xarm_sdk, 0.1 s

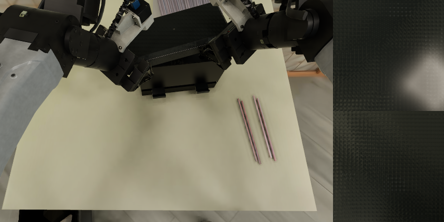R 436 -108 239, 49 45 -75, 71 -70 4, 91. L 396 74 207, 35 -46 -82, -71 -70 8, 91. Camera 111 28 641, 37 -5 -93, -3 -100 4
right.set_servo_cartesian([436.4, -107.7, 239.2, 176.9, -41.4, 47.5])
right.set_gripper_position(830)
left.set_servo_cartesian([395.9, 74.4, 207.4, 174.1, -34.9, -42.4])
left.set_gripper_position(834)

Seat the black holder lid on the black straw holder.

right.set_servo_cartesian([422.6, -82.9, 215.7, 184.2, -43.0, 49.1])
right.set_gripper_position(832)
left.set_servo_cartesian([417.0, 53.1, 219.6, 176.3, -43.7, -45.7])
left.set_gripper_position(829)
